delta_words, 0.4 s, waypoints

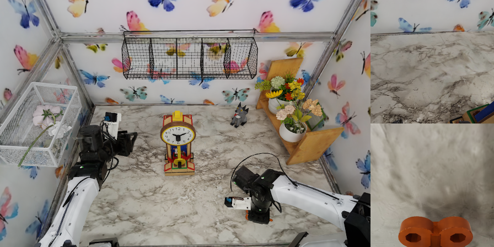R 261 825 266, 14 99 -2, 25 -2 97, 7. L -201 627 484, 37 38 84, 93 -21 -31, 40. Camera 867, 0 76 65, 100 0 0

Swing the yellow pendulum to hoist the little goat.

R left 64 up 52 away 57 tipaway 7 cw 10 tipleft 19 close 7 L right 11 down 110 near 23 tipnear 13 ccw 14 tipleft 8 open 1
